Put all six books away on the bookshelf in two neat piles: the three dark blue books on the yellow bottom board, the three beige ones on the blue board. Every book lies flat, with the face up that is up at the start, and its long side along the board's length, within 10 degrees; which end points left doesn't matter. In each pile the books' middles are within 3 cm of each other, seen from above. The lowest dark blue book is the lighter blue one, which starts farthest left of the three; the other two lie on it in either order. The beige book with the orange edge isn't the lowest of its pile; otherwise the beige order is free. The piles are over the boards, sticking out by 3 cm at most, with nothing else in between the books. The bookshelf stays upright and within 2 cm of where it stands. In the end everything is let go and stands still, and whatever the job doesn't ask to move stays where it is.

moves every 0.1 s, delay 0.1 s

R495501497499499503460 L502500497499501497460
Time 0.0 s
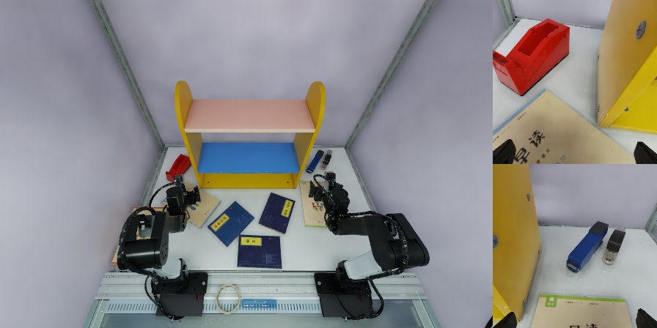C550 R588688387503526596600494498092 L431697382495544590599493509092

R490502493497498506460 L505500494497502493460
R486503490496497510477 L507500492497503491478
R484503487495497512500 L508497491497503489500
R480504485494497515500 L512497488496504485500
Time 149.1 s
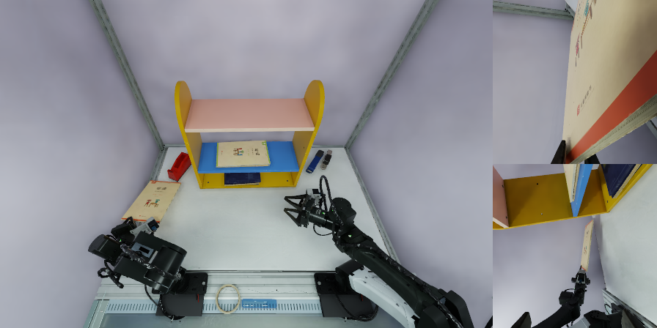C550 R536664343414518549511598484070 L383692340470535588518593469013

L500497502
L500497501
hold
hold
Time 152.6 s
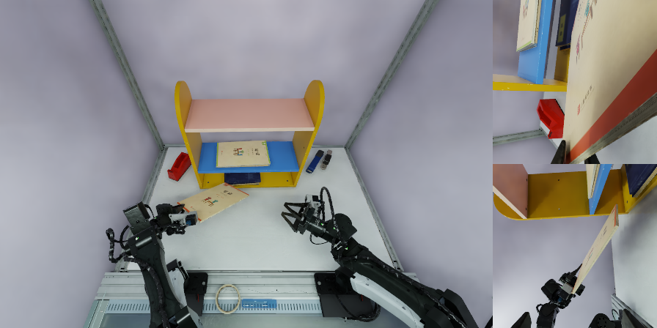C550 R534664338415502553501600497070 L441673345537552577511580441013

L528496516512515494490
L528494515513515495490
L527494514514515495490
L528492513515514495490
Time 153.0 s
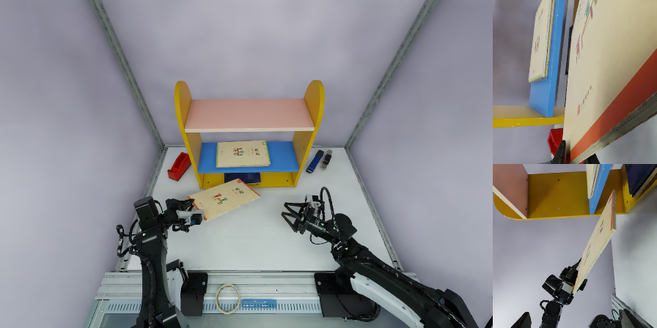C550 R534664338415502553501600497070 L450672350552541575506586449013

L527491512515513495490
L527490511516512496490
L526488510516512496490
L525486510516510497490
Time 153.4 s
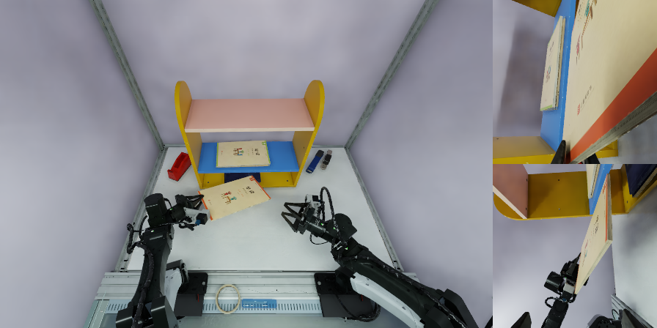C550 R534664338415502553501600497070 L459671354565529570504591459013

L524486509515508497490
L522486509513506497490
L518489509511504497490
L510492508508500497490
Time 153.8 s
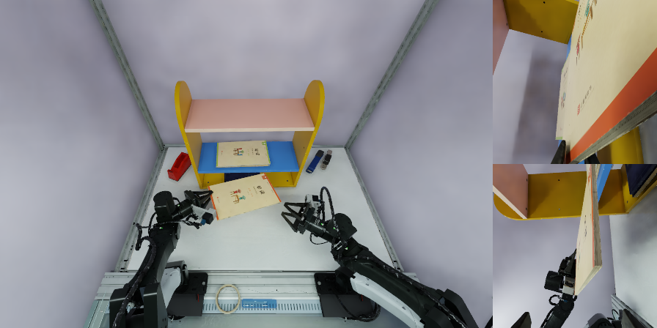C550 R534664338415502553501600497070 L468668356575518564502596471013

L506495507506498498490
L504496507505497498490
L504499508503496499490
L502501509502496499490
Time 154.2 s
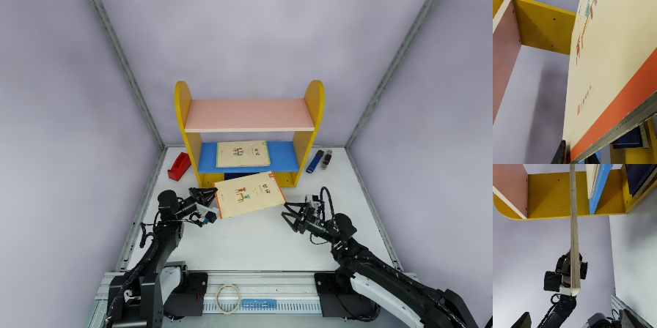C550 R534664338415502553501600497070 L472665357579511561504597477013

L501501508501495499490
L501501507501496499490
L502500506501496499490
L499501507501495500490
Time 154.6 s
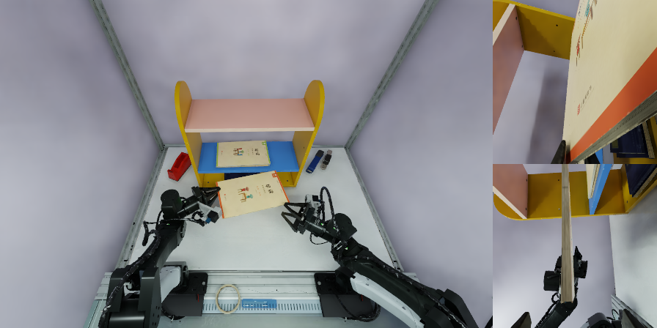C550 R534664338415502553501600497070 L475664358581509559504598478013

L496502507500494500490
L494502508500494500490
L494503507500494500490
L494503507500494500490
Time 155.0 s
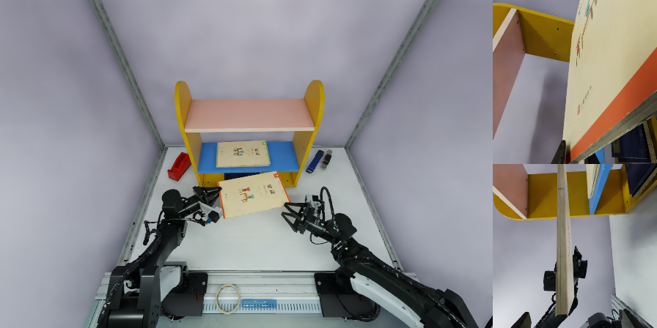C550 R534664338415502553501600497070 L476664358581509558505598479013

L494502507500494500490
L494503506499494500490
L495504504499495500490
L497504502499497500490
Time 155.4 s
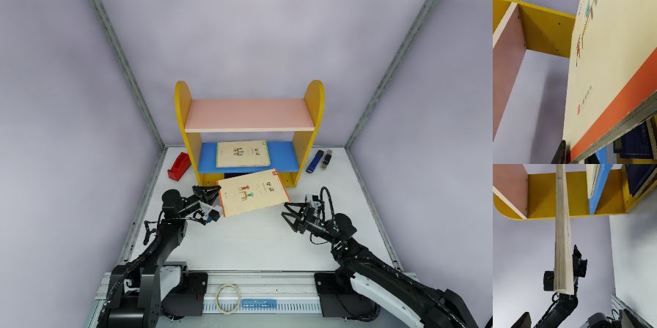C550 R534664338415502553501600497070 L475663359579508561505598480013

L498503500
L500501500
hold
hold
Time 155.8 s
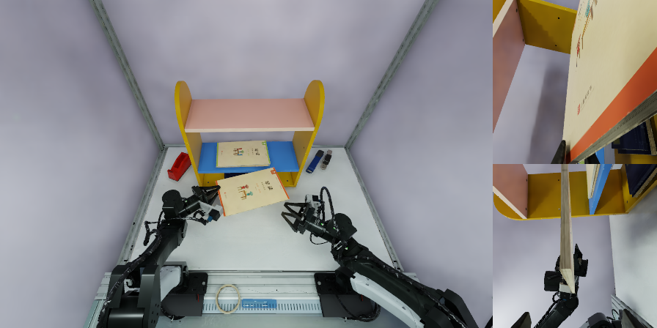C550 R534664338415502553501600497070 L475664360578509562506598479013

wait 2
R494496508
R488493515501500500500
R482491522502500500490
R479494524502500500490
R482492520504500501479
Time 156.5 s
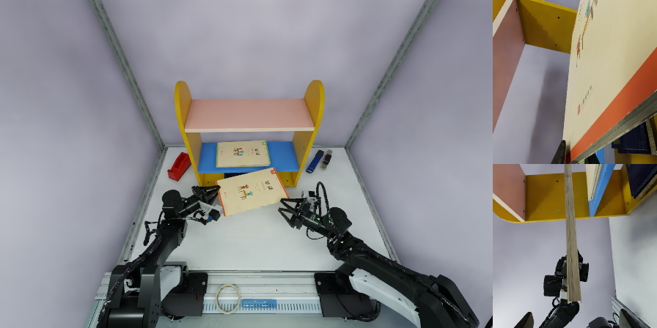C550 R530664343415505552503600494063 L475664360578509562506598479013

R486490517505500502484
R491488510505500503477
R494493506504500503485
R497496502503500502462
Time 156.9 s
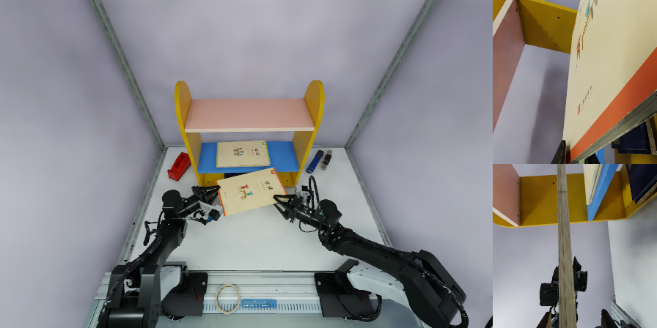C550 R526663348415506552503600495034 L475664360578509562506598479013

R499497501502501501469
R499498500502501501489
R499498500502500501493
R499498500501501501493
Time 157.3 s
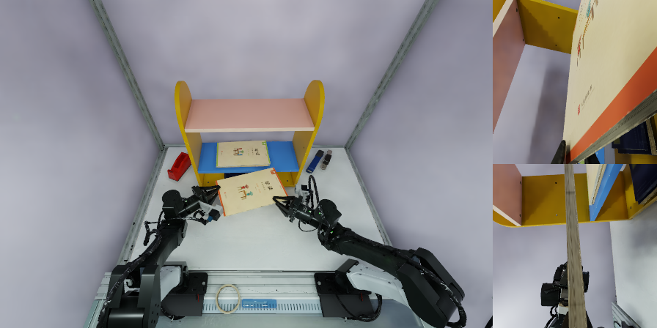C550 R526663349415504552503600496007 L475664360578509562506598479013

R499498500501500501493
hold
hold
hold
R500498499
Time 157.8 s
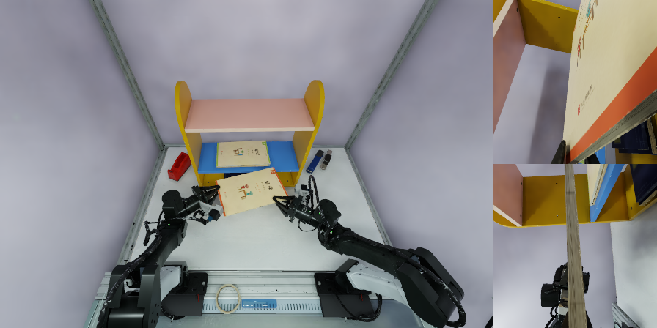C550 R526663349415504552502600496007 L474664360578508563506598479013

R500493499502500502493 L501504498499501500528
R500488499504500503493 L501507498499501500528
R500485499505500504493 L494508494499500501540
R502482500506500505493 L486511490498500501531
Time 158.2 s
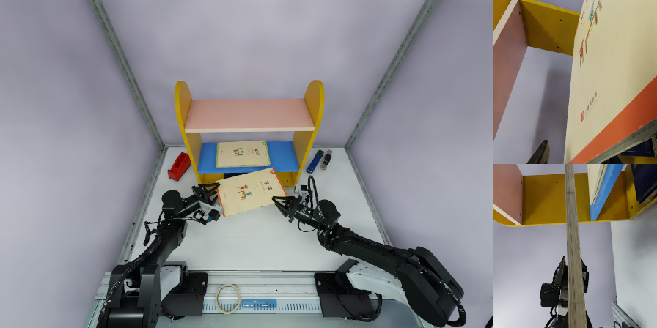C550 R525663349415504552502600497007 L475663359579507561506598480044

R501483508504503504493 L477510484497497501540
R499484515502505504493 L470509480497495501527
R495484527499508503493 L467507479497491501512
R492479535498509503493 L465507481496488501500
